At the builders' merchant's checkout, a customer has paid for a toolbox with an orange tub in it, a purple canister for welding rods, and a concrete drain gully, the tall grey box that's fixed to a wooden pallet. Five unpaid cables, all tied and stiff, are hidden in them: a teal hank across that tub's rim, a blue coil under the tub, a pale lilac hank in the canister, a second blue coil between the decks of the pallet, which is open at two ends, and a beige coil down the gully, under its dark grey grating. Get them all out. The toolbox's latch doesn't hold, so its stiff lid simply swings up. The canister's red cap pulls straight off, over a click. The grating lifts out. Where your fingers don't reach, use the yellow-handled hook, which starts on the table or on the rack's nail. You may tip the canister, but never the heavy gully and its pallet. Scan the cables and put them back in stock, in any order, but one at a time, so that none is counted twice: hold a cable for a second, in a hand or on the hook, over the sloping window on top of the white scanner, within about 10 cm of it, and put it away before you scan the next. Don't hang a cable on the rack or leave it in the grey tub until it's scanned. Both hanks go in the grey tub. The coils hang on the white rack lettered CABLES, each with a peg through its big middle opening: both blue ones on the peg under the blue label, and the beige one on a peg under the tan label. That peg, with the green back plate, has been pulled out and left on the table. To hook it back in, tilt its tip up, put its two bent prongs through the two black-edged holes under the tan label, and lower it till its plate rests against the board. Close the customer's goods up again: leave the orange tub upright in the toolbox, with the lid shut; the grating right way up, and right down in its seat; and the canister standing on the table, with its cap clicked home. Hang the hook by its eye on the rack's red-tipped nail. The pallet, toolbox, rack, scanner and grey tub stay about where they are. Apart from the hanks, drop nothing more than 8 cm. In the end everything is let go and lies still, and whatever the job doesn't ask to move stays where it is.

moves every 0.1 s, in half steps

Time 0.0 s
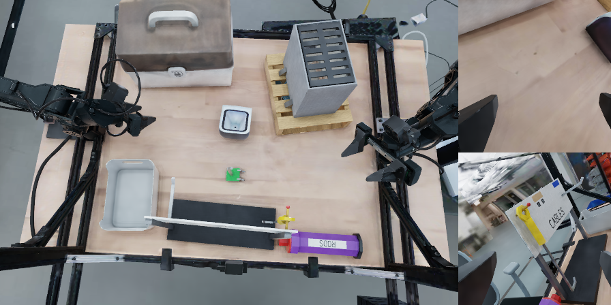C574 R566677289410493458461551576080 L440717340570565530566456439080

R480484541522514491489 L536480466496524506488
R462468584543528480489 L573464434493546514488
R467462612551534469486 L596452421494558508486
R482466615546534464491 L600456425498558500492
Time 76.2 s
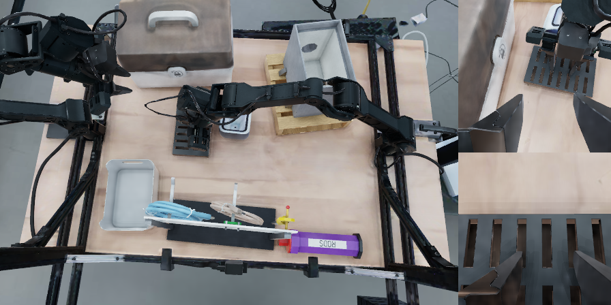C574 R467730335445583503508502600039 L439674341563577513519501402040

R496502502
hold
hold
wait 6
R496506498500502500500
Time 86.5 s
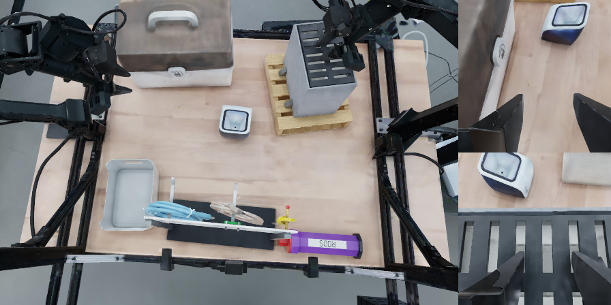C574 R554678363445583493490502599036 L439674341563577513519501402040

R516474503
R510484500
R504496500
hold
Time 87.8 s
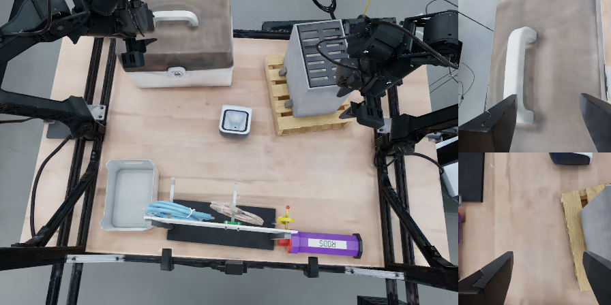C574 R561672320464592487507517598057 L454667376551572547505552415049

R508520369495498480523 L525482561523506511500
R506526372497496478516 L509494520506502504500
R504536372501494474510
R504544376503494470500
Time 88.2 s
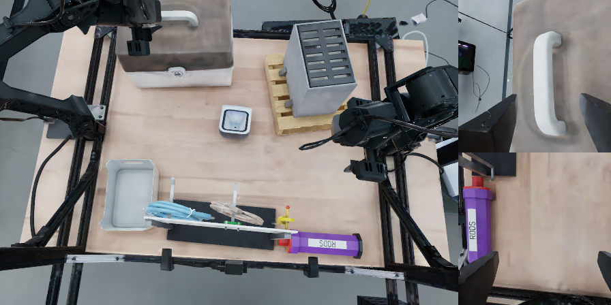C574 R563677297478596484507518598076 L456666381550570551502558418049

R506556382507494470500
R506564386509496470500
R505574388509498470500
R499576390507498472500
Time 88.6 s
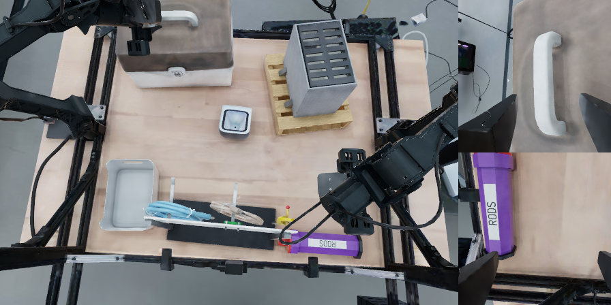C574 R565692271502600490507510599077 L456666381550570551502558418049

R499584398507500476500
R497590404509502478500
R500598412507504478500
R502604416507502478500
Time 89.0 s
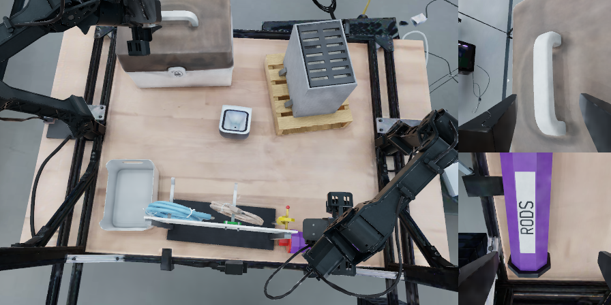C574 R565711252518598496509503600077 L456666381550570551502558418049

R502564452503502486500
R499520484
hold
hold
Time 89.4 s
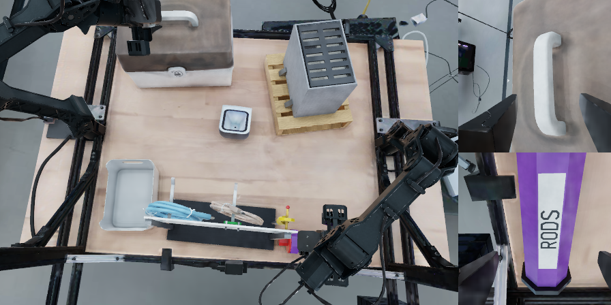C574 R565716248522597496510502599077 L456666381550570551502558418049

hold
hold
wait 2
L519524521
L538550538502498500500
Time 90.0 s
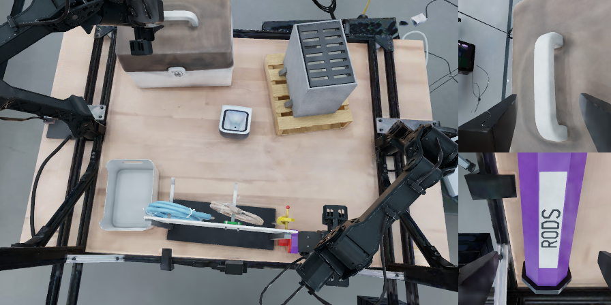C574 R565716248522597496510502600077 L459669383550570551503558418049

L540556540
L534542530
L517520517
L504506506
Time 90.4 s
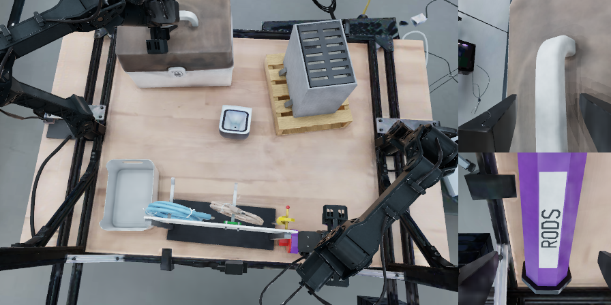C574 R565716248522597496510502600077 L464676389549570552503558419049

L500500498500502500460
L500500500500502500460
L500500500500500500463
L500498500500500500480
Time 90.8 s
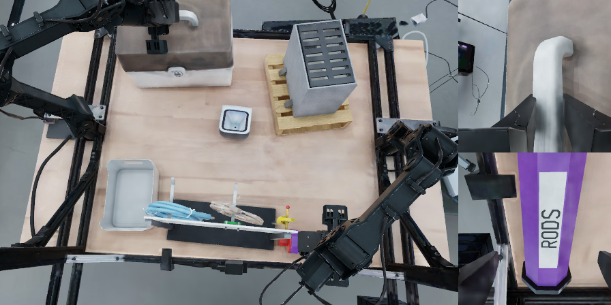C574 R565716248522597496510502600077 L464676388550570551502558419021

L500500498500500500480
L500500498500500500480
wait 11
L501490516478500499490
L499480530456502498490
L500476540450502498490
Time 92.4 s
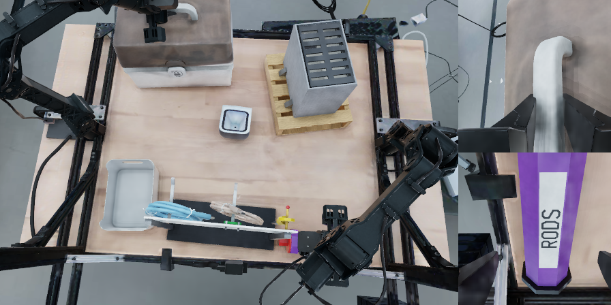C574 R565716248522597496510502600077 L464674392550576541502546411021

L500482538452500500490
L500482540456500500490
L500486540460500500490
L500488540464500498490
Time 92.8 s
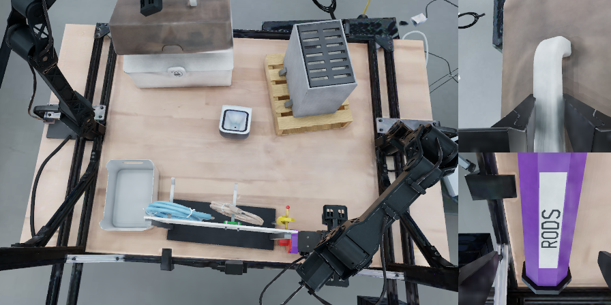C574 R565716248522597496510502600077 L464669401549586513503514401021

L500490538466500498490
L501496522480502499530
L500498506494500498530
L502500500500500500525
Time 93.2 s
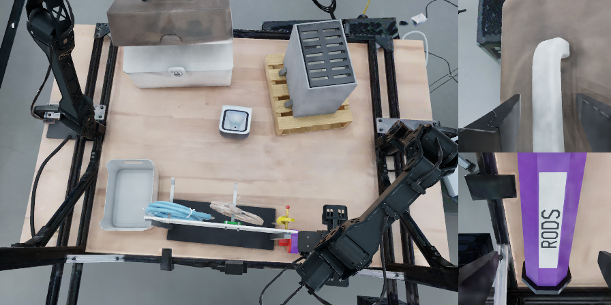C574 R565716248522597496510502600077 L464668405550586503503502400047

L500502500500500500506
hold
hold
hold
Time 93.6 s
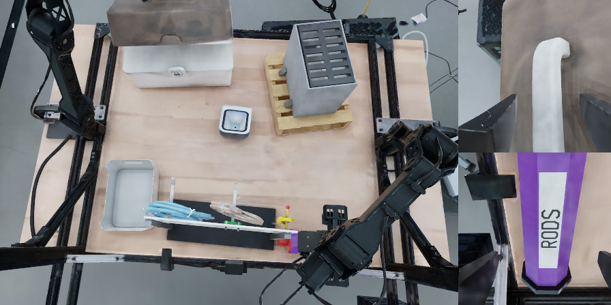C574 R565716248522597496510502600077 L464668405550586503503501400050

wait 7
L487472481528500501500
L474440463556500501500
L477438431566500501477
L481452407562498501477
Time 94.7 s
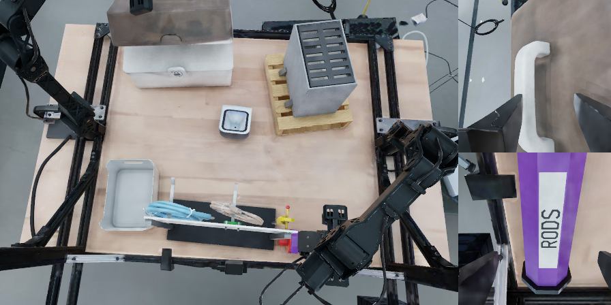C574 R565716248522597496510502600077 L460660397550582528502531405041

L491486392554498501468
L493506392550498500480
L499550404544498500481
L504576418540498498491
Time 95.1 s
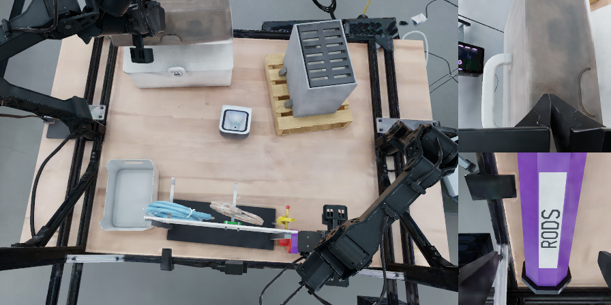C574 R565716248522597496510502600077 L459665374549565557501565424000

L507596438538498500500
L507602448536498500500
L511590477532498500500
L514574505528500499500
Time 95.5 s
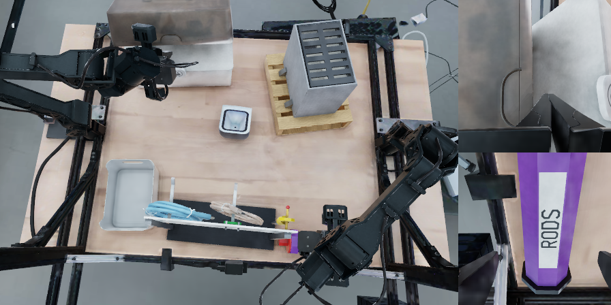C574 R565716248522597496510502600077 L461684366549550572502582442000

L520550537520500499500
L521536553516500501500
L513488553492500500500
L504456544472502501500
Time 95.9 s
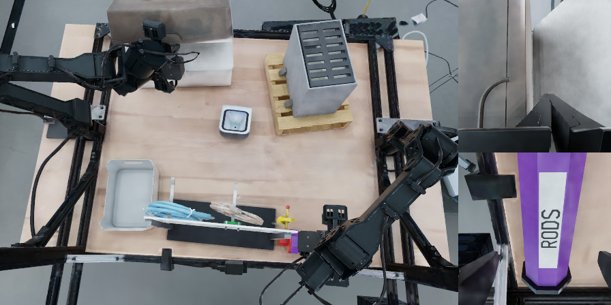C574 R565716248522597496510502600077 L464687375549548573501583444000

L500438542464502500500
L498440548468500500500
L499440554470500499500
L499446556470500499500
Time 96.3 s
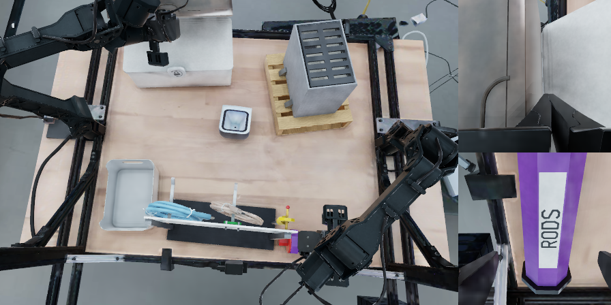C574 R565716248522597496510502600077 L464675385549564559502567426000

L499454560470502499500
L499460566470500499500
L499466568470500499500
L499472570470502499500
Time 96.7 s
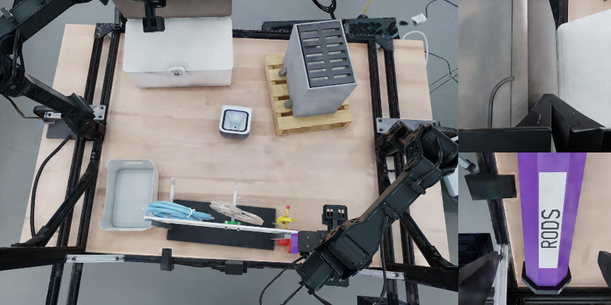C574 R565716248522597496510502600077 L464667398549575545503550413000

L500484542482502499500
L501494514494500500500
hold
hold
